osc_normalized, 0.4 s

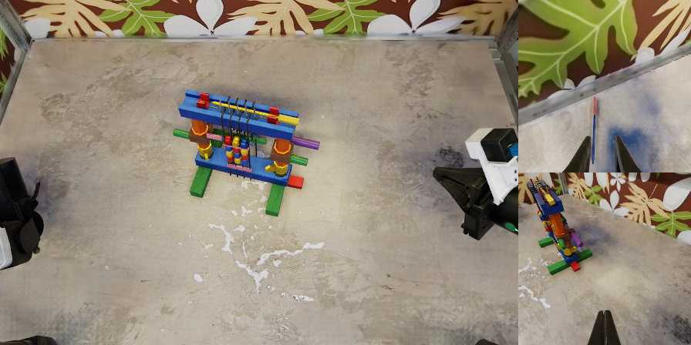R 277 -265 185, 69 60 -41, 66 -75 0, 0. L 278 486 53, 39 73 -57, 89 -45 3, 22. Camera -6 -5 720, 48 1 -88, 1 -100 -1

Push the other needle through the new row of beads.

[0.000, 0.000, 0.000, 0.000, 0.000, 0.000, 1.00, -0.001, -0.002, -0.004, -0.004, -0.001, 0.000, 0.54]
